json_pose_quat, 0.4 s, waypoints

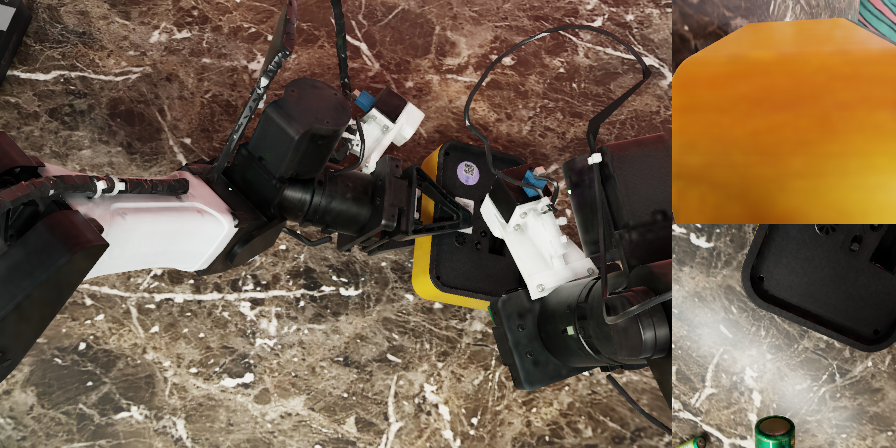R 265 -119 131, 3 30 -95, 54 -81 -24, 13. L 369 -56 46, 14 -92 -38, 6 -37 93, 40. Camera 124 -13 754, 30 8 -95, 25 -97 0
{"right": {"position": [0.265, -0.119, 0.131], "rotation": [0.141, -0.949, -0.277, -0.056], "gripper": 0.013}, "left": {"position": [0.369, -0.056, 0.046], "rotation": [0.556, 0.827, 0.063, 0.044], "gripper": 0.040}}

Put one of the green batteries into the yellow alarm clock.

{"right": {"position": [0.330, -0.122, 0.131], "rotation": [0.182, -0.971, -0.135, -0.076], "gripper": 0.000}, "left": {"position": [0.368, -0.055, 0.042], "rotation": [0.552, 0.830, 0.072, 0.038], "gripper": 0.024}}
